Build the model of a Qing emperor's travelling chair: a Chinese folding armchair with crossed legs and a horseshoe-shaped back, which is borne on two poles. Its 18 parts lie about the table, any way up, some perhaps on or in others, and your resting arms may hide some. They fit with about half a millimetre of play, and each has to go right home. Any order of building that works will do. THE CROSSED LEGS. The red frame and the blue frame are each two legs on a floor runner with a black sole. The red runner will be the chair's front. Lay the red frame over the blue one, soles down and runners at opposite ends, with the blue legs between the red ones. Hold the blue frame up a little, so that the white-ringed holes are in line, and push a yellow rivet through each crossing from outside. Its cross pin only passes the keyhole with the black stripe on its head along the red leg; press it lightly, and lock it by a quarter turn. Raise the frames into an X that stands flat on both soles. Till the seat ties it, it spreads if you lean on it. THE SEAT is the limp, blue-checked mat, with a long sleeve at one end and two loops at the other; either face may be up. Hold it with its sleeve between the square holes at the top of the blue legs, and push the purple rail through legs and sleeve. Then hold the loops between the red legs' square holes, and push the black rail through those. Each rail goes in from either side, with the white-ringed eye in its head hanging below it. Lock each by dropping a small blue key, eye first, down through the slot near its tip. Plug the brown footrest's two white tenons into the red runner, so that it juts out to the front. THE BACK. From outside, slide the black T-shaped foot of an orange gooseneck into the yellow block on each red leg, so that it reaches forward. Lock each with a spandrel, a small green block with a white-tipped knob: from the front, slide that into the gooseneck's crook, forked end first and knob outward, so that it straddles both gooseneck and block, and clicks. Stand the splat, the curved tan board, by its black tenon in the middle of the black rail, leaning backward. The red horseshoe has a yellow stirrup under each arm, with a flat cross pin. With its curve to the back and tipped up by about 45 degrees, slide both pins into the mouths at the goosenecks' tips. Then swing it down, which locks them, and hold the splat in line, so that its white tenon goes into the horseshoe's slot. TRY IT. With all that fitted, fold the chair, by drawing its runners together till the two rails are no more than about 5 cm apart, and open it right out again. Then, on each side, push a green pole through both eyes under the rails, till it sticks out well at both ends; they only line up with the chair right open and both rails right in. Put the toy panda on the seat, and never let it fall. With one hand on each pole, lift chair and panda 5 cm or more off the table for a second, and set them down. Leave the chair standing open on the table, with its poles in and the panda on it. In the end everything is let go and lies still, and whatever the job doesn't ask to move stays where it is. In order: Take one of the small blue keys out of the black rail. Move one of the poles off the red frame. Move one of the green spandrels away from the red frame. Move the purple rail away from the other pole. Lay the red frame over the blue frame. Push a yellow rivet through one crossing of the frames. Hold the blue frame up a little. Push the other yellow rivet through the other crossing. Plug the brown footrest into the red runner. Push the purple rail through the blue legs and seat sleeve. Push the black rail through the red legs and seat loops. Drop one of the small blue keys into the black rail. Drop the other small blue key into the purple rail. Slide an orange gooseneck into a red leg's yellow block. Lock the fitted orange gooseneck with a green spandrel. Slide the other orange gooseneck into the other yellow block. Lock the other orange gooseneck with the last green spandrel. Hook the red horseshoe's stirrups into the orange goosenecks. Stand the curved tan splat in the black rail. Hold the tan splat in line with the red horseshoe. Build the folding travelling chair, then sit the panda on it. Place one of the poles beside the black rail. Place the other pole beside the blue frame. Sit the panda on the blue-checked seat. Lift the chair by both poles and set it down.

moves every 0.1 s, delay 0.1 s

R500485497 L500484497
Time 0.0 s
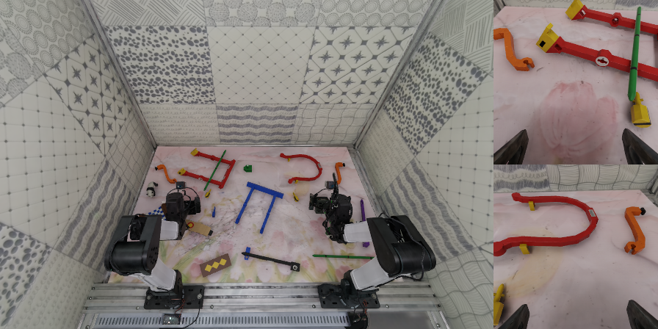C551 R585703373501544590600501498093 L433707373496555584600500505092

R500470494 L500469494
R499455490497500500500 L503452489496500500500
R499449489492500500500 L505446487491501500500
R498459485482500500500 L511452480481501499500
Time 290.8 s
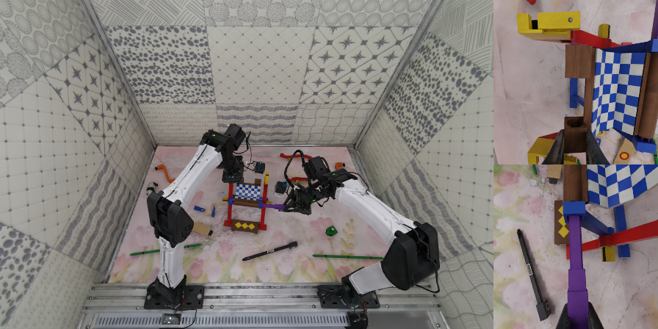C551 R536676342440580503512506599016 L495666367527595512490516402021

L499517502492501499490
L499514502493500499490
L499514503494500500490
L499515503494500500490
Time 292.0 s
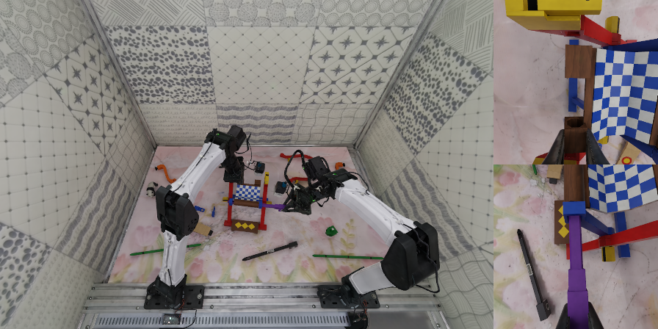C551 R536676342440580503512506599016 L495671370526596507491510401021

L499507499496500499490
L499505499
L499502498
L500501498
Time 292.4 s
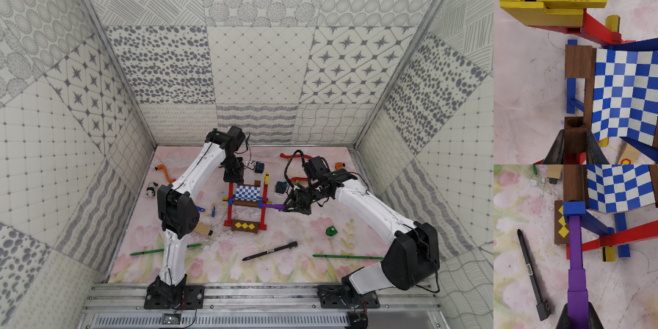C551 R536676342440580503512506599016 L495673371527596504491507401021

L500502498
L500502498
L499502499
hold
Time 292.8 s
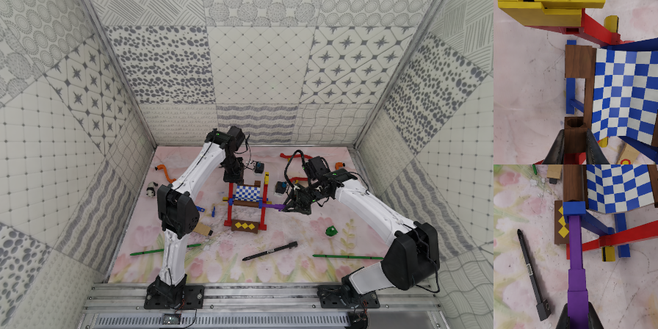C551 R536676342440580503512506599016 L495673370527596504491507401021

hold
hold
hold
hold
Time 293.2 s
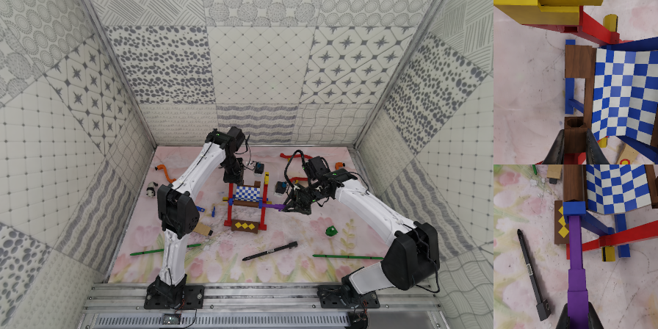C551 R536676342440580503512506599016 L495674370527596503490506401021

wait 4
R496500500
R491500500
R487500501
R484500502
R483500503
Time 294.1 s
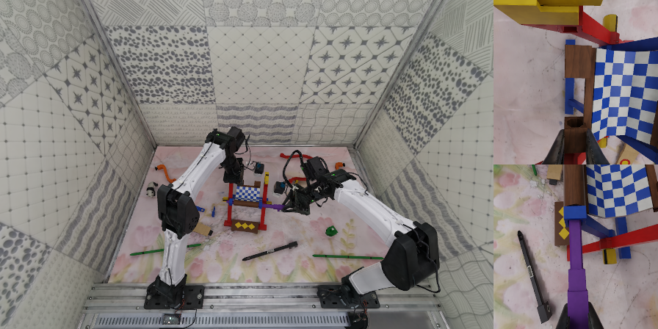C551 R535676342441580503513506599016 L495674370527596503490506401021

R482500504
R480501505
R479501505
R480501505
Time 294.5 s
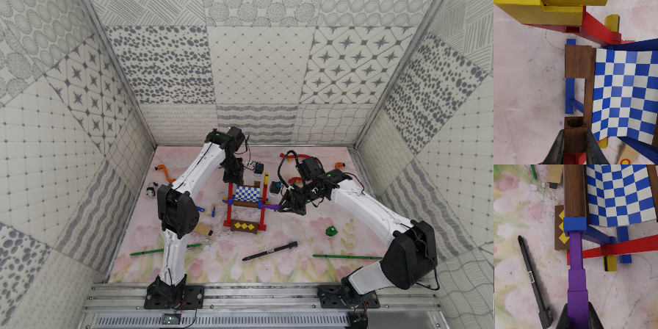C551 R531676342441581503514506599016 L494674370527596503490506401021

R482501505
R483501505
R483501505
R483501505502498501490
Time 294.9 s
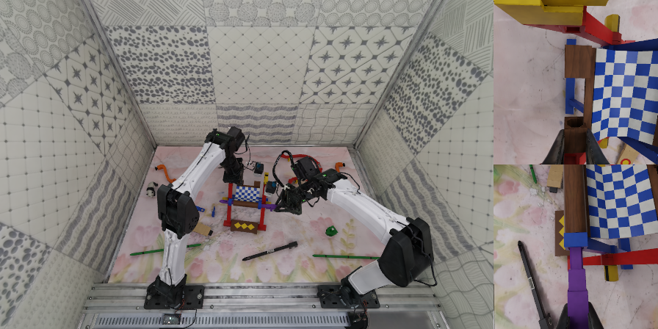C551 R528676342441581503514507599016 L494674370527596503490506401021

R483501505
R486501505
R488501505
R490501505
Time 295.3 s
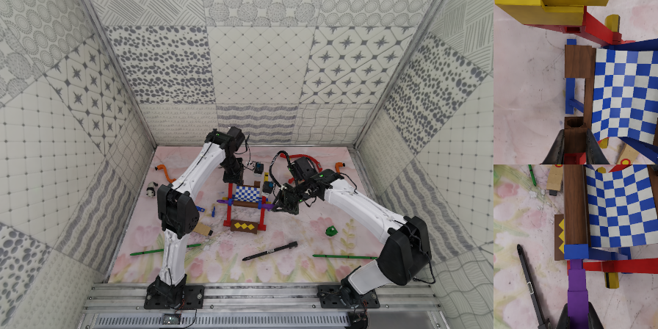C551 R525676342441581503514506599016 L494674370527596503490506401021

R491501504
R491501504
R491501504
R493501504
R496500503
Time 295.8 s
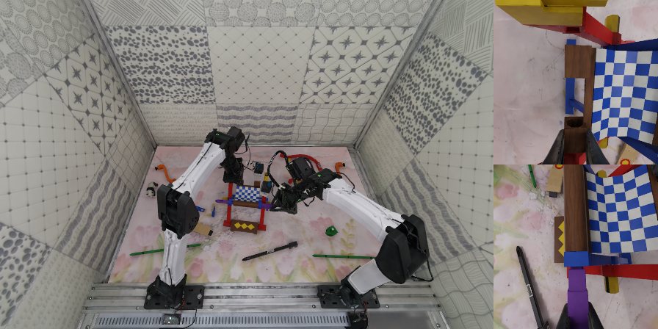C551 R524676343441580503513506599016 L494674370527596503491506401021

R498500502
R498500502
R498500502
R498500502
R498500501
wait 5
R499500501500500501518
R499500501500500501518
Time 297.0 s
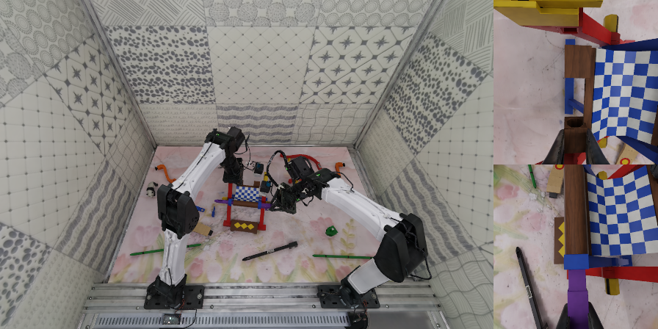C551 R523677343441580503512506599017 L494674370526596503490506401021

R500500501500500500515
R507504496497502497500
R510507494496502495500
R510507494496502495500
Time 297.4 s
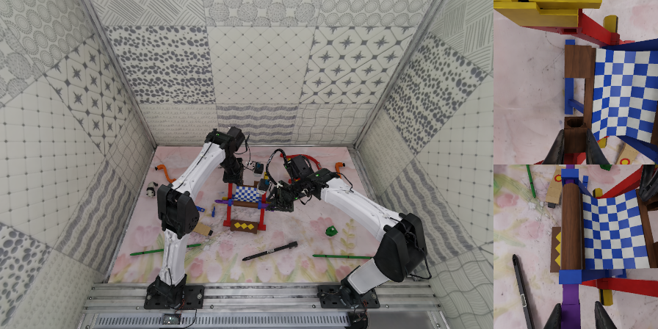C551 R520675345437577505511502599032 L494674370527596503491506401021

R516497494496502495500
R522487495497502496500
R525477497499501497500
R526471498
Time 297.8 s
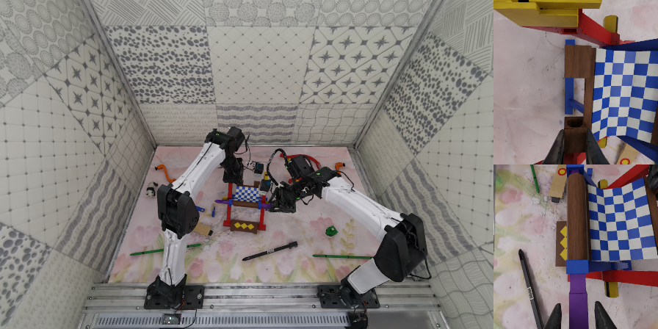C551 R523674344439579502512506599032 L494674370527596503491506401021

R527488489501496500500
R527508480501492501500
R526522475500491501500
R524530474500489502505
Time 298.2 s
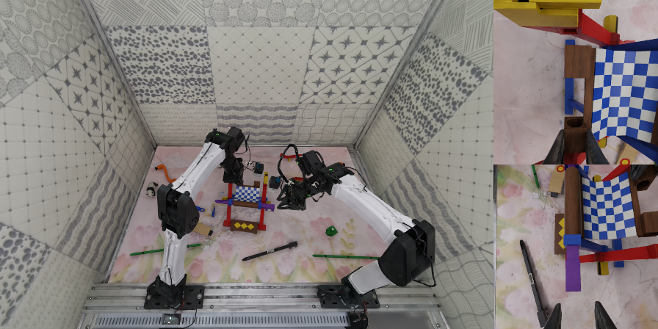C551 R530670344440580504511504599032 L494674370527596503491506401021

R522529477502488503505
R519525480503488504500
R519525481504488505500
R519526480505487506500
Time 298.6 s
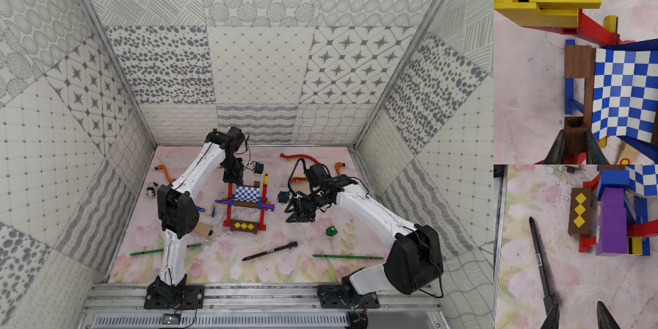C551 R539682336440580495501507600036 L494674370527596503491506401021

R519526480504488505500
R519526480504487505505
R518525480504487505505
R518525480504488505500
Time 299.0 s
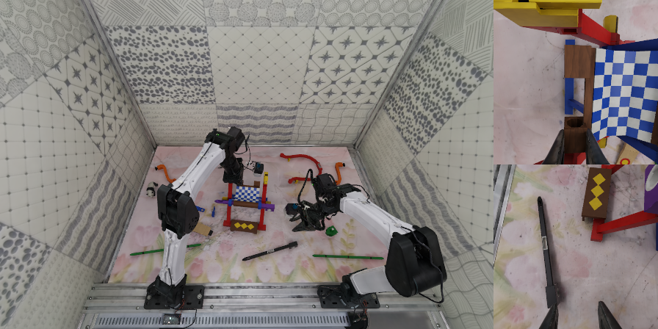C551 R546691331438578491491504599039 L494674370527596503491506401021

R512517484503491504500
R509514486503492504500
R508512487502493504500
R509514486501493503500
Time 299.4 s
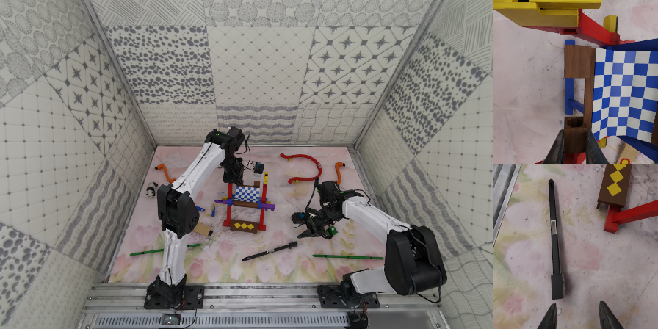C551 R550697327437577489483501599041 L494674370527596503491506401021

R508513486500494502500
R506512487499495502500
R506511487498496502500
R506510487497497502500
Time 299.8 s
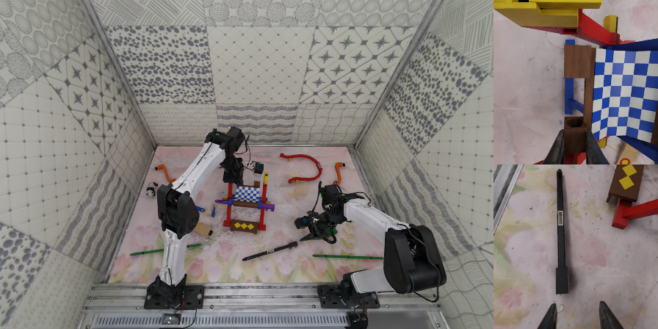C551 R552701326437577487478498597041 L494674370527596503491506401021

R506510487497497502500
R505510486497497502500
R504508487497498502500
R503506488497499502500
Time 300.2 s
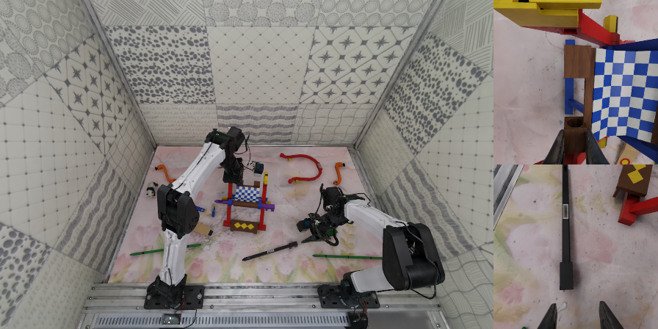C551 R554703325437576486475497597041 L494674370527596503491506401021

R502504490496499501500
R501503490496500501500
R501503490496500501500
R501502490496500501500
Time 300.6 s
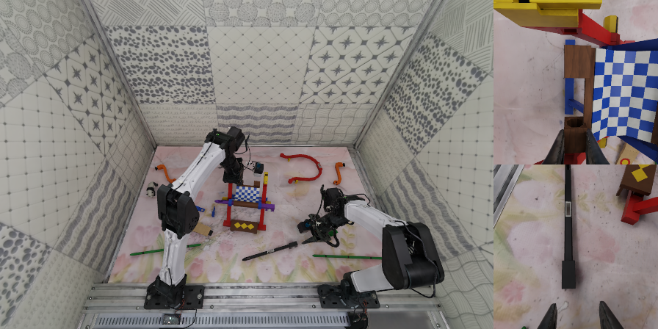C551 R554704324437576486474496596041 L494674370527596503491506401021

R501502491496500501500
R500500493497500501500
R500500494
R500500496
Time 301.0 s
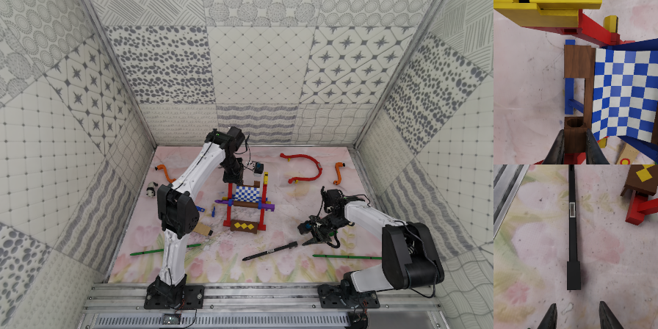C551 R554704323436575484474498597041 L494674370527596503491506401021

R500500498
hold
hold
R495507499
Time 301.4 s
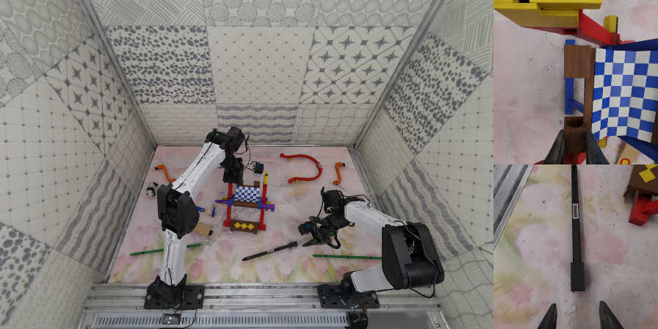C551 R554704322436575483474499597041 L494674370527596503491506401021

R490512498
R488516499
R487514502
R489511506
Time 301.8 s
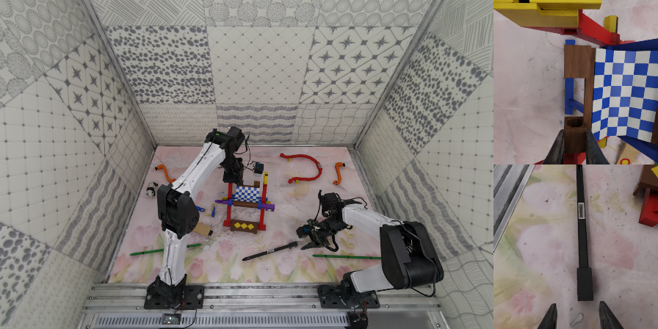C551 R553707320436575482473501596041 L494674370527596503491506401021

R490509506502502500491
R491508506502501500491
R491508505502501500494
R491508504
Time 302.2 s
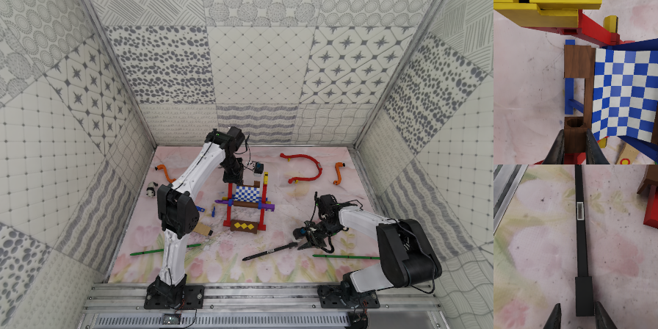C551 R550710320436575482474500596033 L494674370527596503491506401021

R491508503
R492507504
R494504505
R496502505
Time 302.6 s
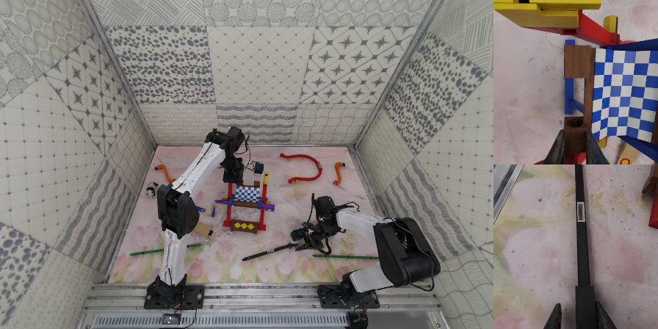C551 R549712319436575482474500596032 L494674370527596503491506401021

R496501504
R497501504
R497501503
R498501503
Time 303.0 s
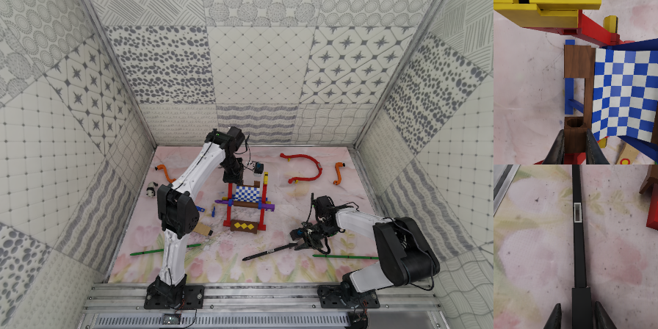C551 R548712320436575483474499597032 L494674370527596503491506401021

R499501502
hold
hold
R500501500500500500468
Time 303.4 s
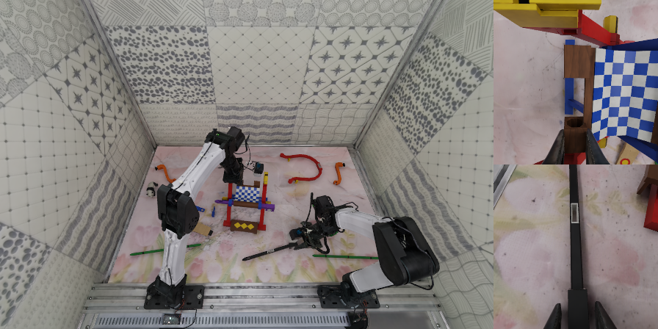C551 R548713321436575484474499597032 L494674370527596503491506401021

R500500500500500500468
R500500500500500500485
R500500500500500500485
R500500499500500500485
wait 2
R500490499
R500480500
R500471500
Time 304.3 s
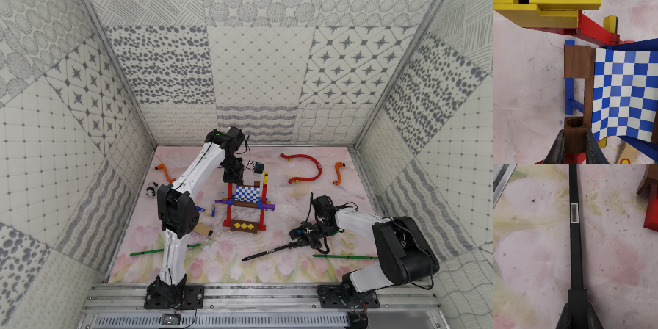C551 R548712320436575484475499597016 L494674370527596503491506401021

R500464503
R500472501
R501483498
R501492497
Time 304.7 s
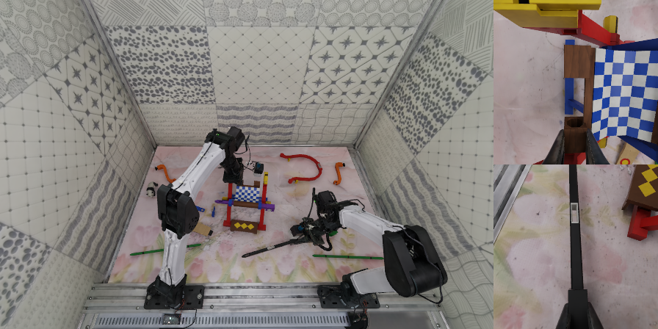C551 R548704321436575485475498597016 L494674370527596503491506401021

R500494500
R500494502
R500494503
R500495503
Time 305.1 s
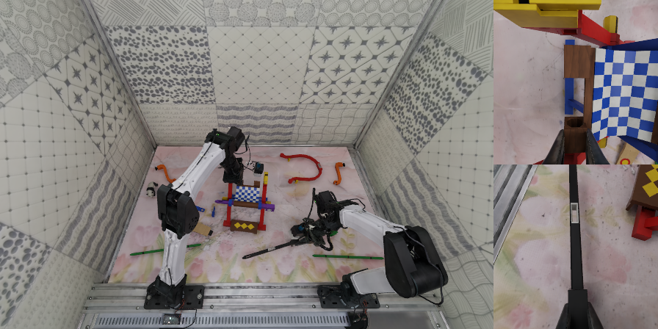C551 R548704320436575483474500597016 L494674370527596503491506401021

R500497502
hold
hold
hold
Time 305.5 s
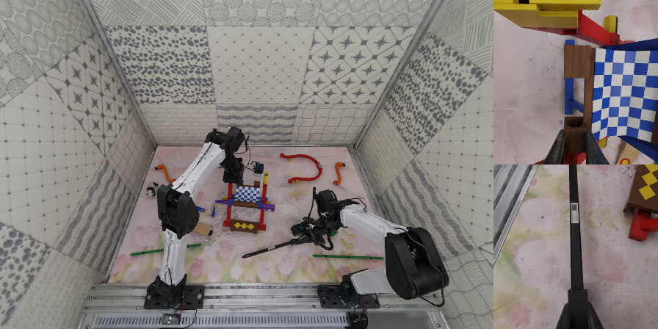C551 R548703320436575484474499597016 L494674370527596503491506401021

R508493511500503500490 L500500501
R517486522500506501490 L500500502
R524481530500508501490 L499500503
R519488519499505501490 L499501502
R517490514497503501490 L499503502
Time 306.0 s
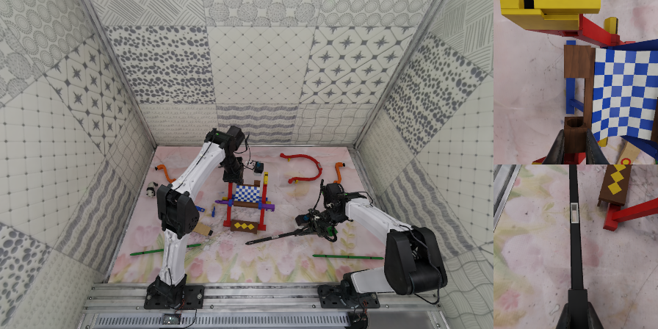C551 R553697329435575492483496598016 L494673371527596504491507401021

R519489514496504502490 L498505503
R523484523496505503490 L498505503
R517488517497504503490 L498506503
R515488515497504503490 L498507502
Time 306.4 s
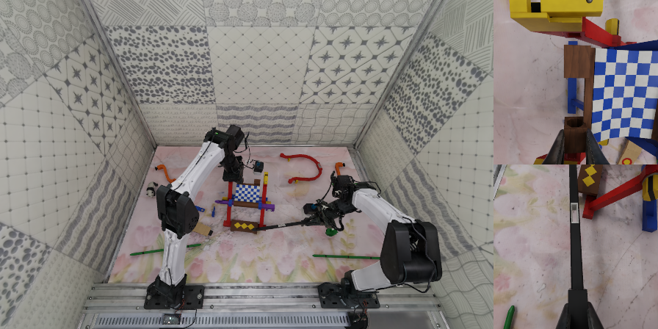C551 R560693337434575496489496599016 L494672371528596505491508401021

R517487514496505503490 L498508502
R521483522496507504490 L498509502
R517488517497505504490 L498509502
R515489516496504504490 L498509502
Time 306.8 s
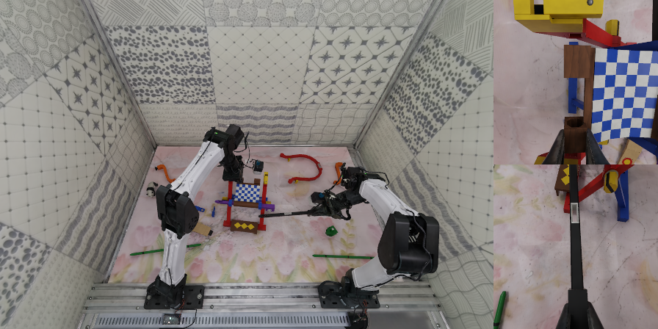C551 R567687345433574501496495600016 L494671371528596505491508401021

R517488516496505504490 L498509501
R520484523496507504490 L498507501
R516488517497506504490 L498503500
R512491513496504504490 L498502500
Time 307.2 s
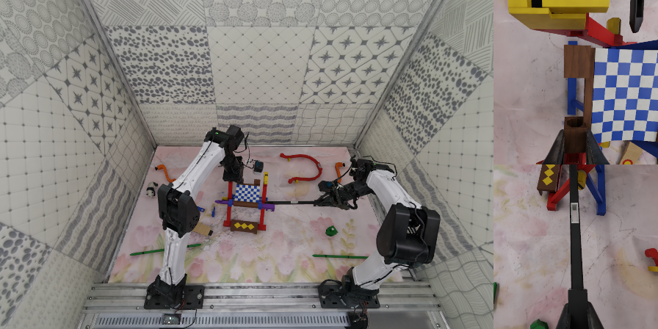C551 R573682352432573506503495600016 L494673372528596504491506401021

R510493510495504504490 L498502500
R511493513496504504490 L498501500
R511494511497504504490 L498501500
R508496508496503504490 L498501500
